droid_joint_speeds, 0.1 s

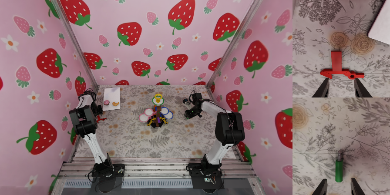R joints 2 104 69 -41 -6 -24, 376 -279 47, 23 11 -97, 44 -90 1, 37. L joints 22 122 96 -64 1 -6, 376 452 46, 0 -1 -100, 46 -89 1, 40. Camera -118 62 886, 63 0 -78, -1 -100 -1

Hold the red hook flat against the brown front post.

[0.00, 0.00, 0.00, 0.00, 0.00, 0.00, 0.62, 0.03, 0.13, 0.13, -0.08, -0.02, 0.02, 0.59]
